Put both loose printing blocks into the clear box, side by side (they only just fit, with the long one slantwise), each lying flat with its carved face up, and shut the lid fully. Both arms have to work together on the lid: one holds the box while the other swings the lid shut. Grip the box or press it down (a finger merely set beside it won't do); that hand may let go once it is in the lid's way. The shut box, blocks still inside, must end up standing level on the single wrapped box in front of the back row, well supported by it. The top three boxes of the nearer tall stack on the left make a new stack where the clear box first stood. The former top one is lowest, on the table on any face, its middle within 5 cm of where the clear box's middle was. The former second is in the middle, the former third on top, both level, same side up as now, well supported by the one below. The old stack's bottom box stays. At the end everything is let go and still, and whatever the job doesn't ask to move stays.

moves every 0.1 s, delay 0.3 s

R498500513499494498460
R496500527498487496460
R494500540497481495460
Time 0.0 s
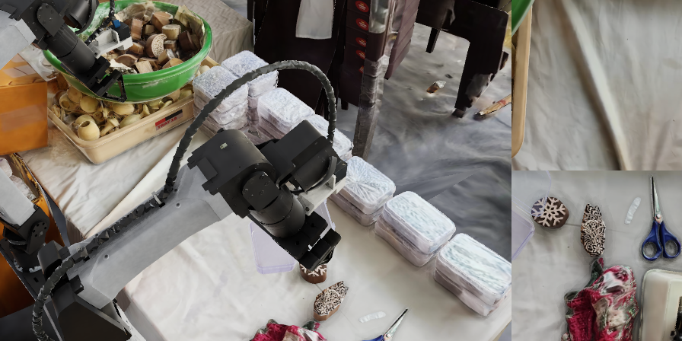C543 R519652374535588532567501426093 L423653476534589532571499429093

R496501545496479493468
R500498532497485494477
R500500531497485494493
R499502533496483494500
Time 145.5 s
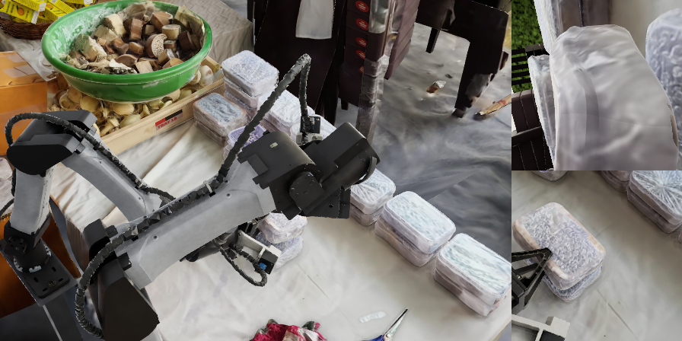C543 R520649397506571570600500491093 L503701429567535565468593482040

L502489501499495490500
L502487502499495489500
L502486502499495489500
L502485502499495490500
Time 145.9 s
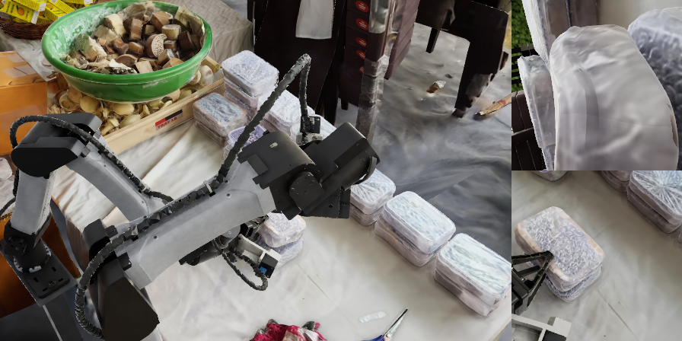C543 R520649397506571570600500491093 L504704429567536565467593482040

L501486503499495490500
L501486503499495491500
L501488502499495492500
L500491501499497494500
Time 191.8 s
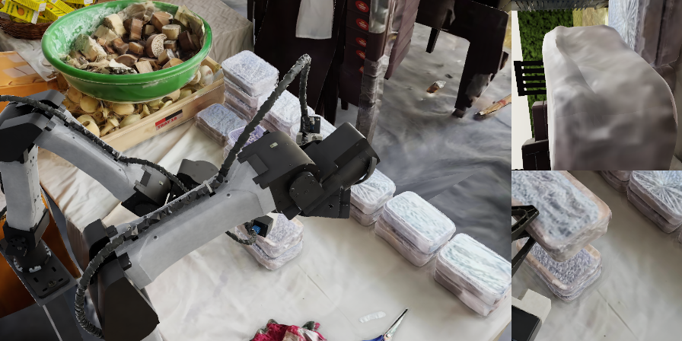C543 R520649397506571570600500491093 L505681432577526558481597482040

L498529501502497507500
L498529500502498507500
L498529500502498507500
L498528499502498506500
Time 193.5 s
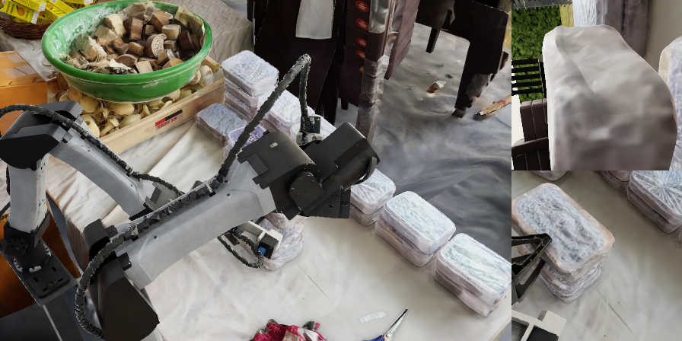C543 R520649397506571570600500491093 L505691430574531560475595482040

hold
L499503499
L497507499
L497507499
L499506498
L501505498
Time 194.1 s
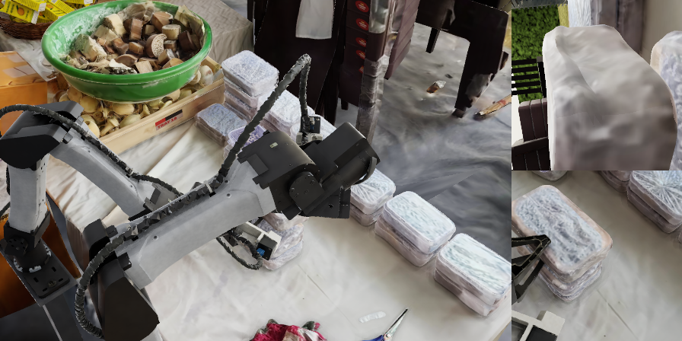C543 R520649397506571570600500491093 L505693430573531560474595482040

L501505498
L501507498
L501508498
L502506498
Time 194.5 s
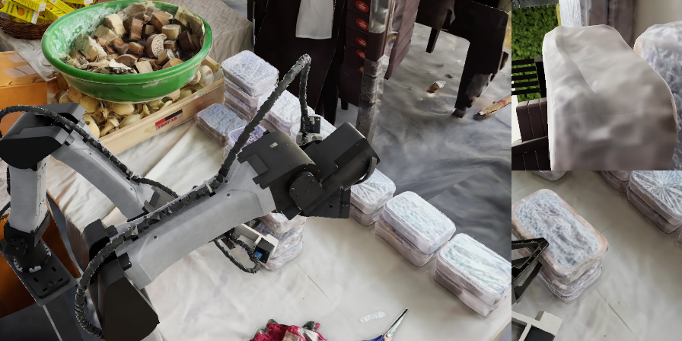C543 R520649397506571570600500491093 L504695430573532560474595482040

L502503498
L501502498
L501502498
L501502498
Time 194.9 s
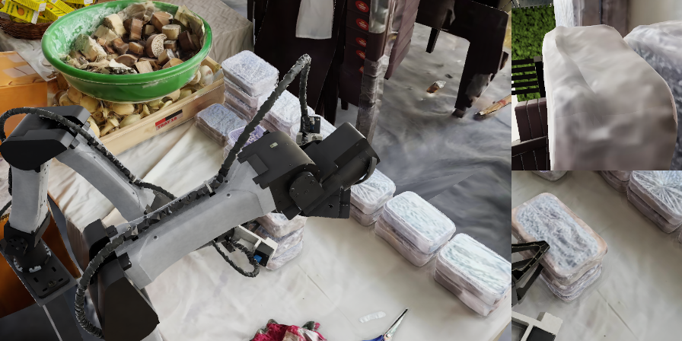C543 R520649397506571570600500491093 L504697430573531560474595482040

L501501498
hold
hold
hold
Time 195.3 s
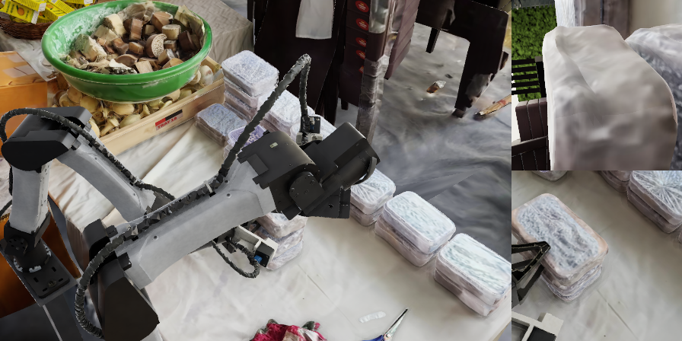C543 R520649397506571570600500491093 L504697430574531560475595482040

hold
L500501500500500500526
L500501500500500501526
L499502500500500501517
L499502500
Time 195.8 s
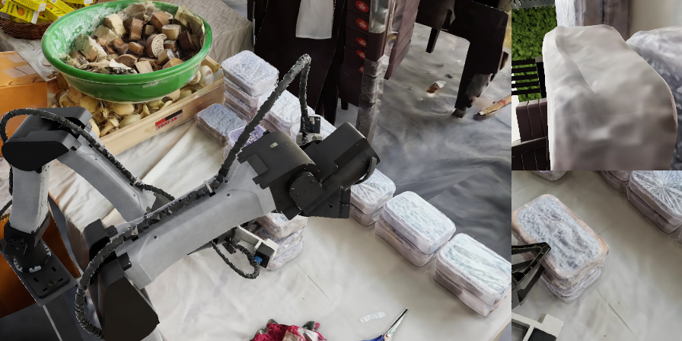C543 R520649397506571570600500491093 L504697429574530560476595482049

L499502500
L499502500
L499502500
L499502500
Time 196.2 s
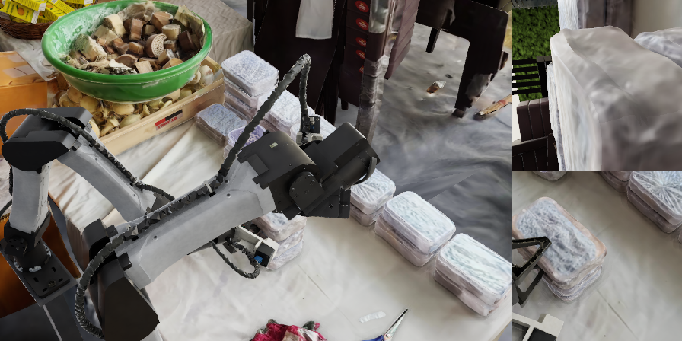C543 R520649397506571570600500491093 L504697429574530560476595482066

L495502497
L490501493
L486500490
L483498489
L478489492
L475480497
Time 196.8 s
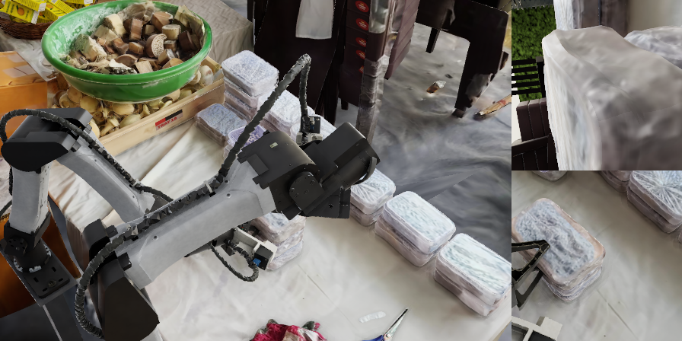C543 R520649397506571570600500491093 L503697428574530561475595483066

L474467503
L475460506498498497500
L475462507498498498500
L474467507
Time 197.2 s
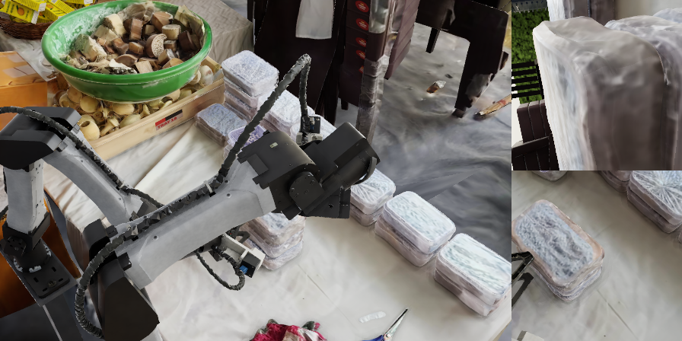C543 R520649397506571570600500491093 L496695425574531560473595484066

L474472506
L474475506
L481485504
L488494503
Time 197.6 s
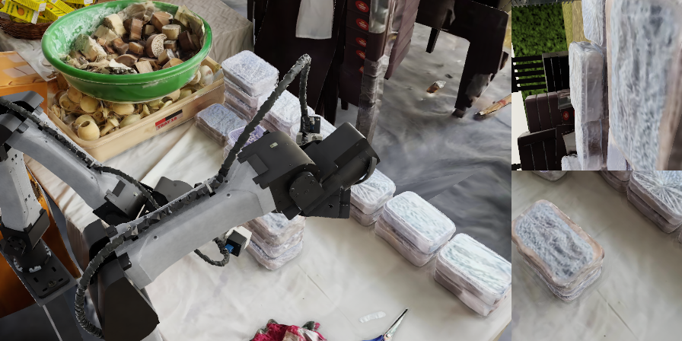C543 R520649397506571570600500491093 L491683427574529560476596483066

L493501502
L495502501
L496500501
L496499501
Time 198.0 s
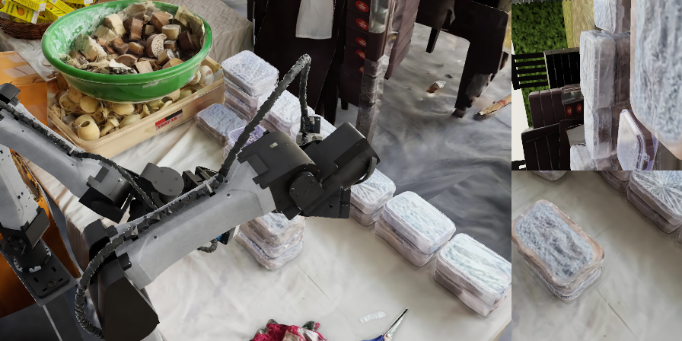C543 R520649397506571570600500491093 L486678428574530561475595483066

L497498501
L498496501
L499496500
L499497500
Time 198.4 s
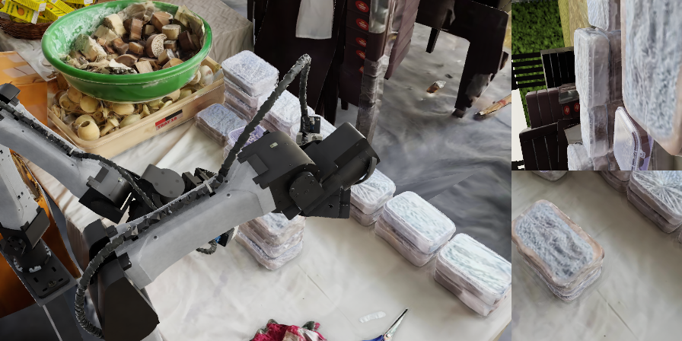C543 R520649397506571570600500491093 L486679428573531561474595483066

hold
hold
hold
hold
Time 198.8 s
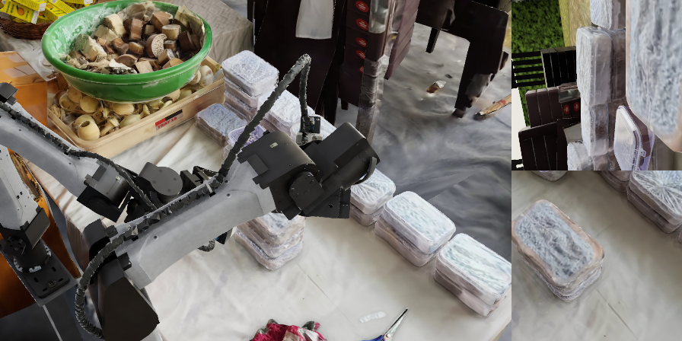C543 R520649397506571570600500491093 L485678428573531561475595482066

hold
hold
hold
hold
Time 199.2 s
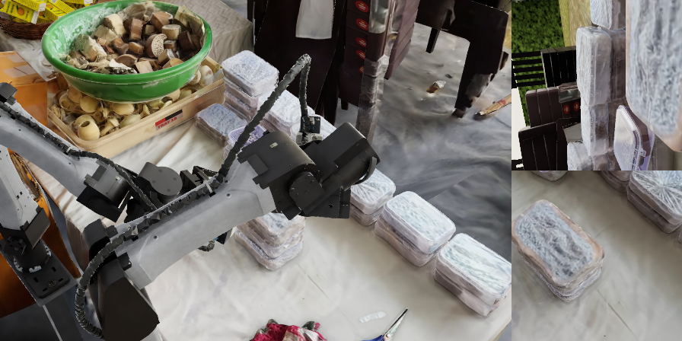C543 R520649397506571570600500491093 L485678428573531561475595482066

hold
hold
hold
hold
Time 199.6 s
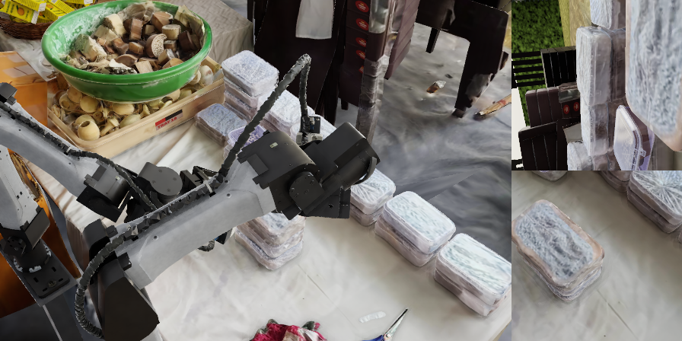C543 R520649397506571570600500491093 L485678428573531561475595482066

hold
hold
hold
hold
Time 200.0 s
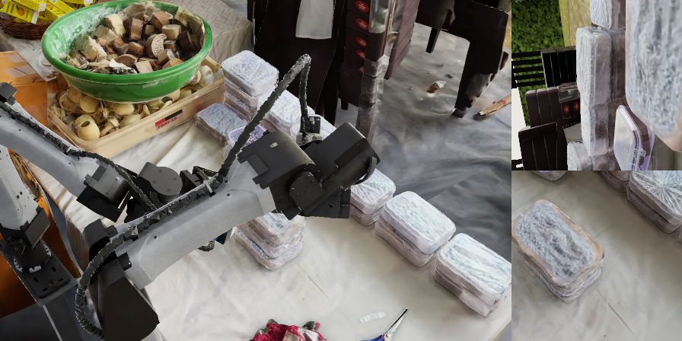C543 R520649397506571570600500491093 L485678428573531561475595482066

done
